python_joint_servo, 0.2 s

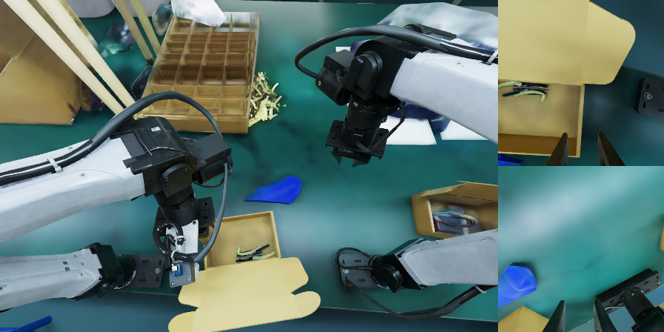R joints 26 96 79 -86 8 52, 232 -221 146, -13 -21 -97, -40 -88 24, 24. L joints -53 87 63 -81 26 118, 59 110 131, -48 -7 -87, -21 98 4, 25. Camera 39 -2 570, 39 1 -92, 0 -100 -1
right.servo_j([0.458, 1.674, 1.379, -1.495, 0.138, 0.906])
right.gripper.move(0.024)
left.servo_j([-0.929, 1.521, 1.094, -1.413, 0.448, 2.059])
left.gripper.move(0.025)

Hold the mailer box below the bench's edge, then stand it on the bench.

left.servo_j([-0.918, 1.503, 1.118, -1.422, 0.440, 2.070])
left.gripper.move(0.026)
